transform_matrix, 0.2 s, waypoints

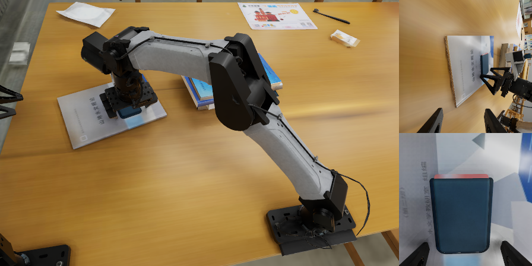R 372 84 24, 24 6 -97, 33 -94 2, 86. L 336 336 111, 39 -69 -62, 10 -63 77, 49. Camera -101 24 552, 56 -18 -81, -18 -98 9
right matrix: 0.913 0.333 0.237 0.372 0.327 -0.943 0.064 0.084 0.245 0.020 -0.969 0.024; gripper: 0.086
left matrix: 0.916 0.105 0.388 0.336 0.363 -0.631 -0.686 0.336 0.173 0.769 -0.616 0.111; gripper: 0.049

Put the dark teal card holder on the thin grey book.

right matrix: 0.897 0.349 0.273 0.363 0.336 -0.937 0.094 0.076 0.288 0.008 -0.957 0.065; gripper: 0.088
left matrix: 0.916 0.103 0.389 0.336 0.362 -0.631 -0.686 0.336 0.175 0.769 -0.615 0.111; gripper: 0.050
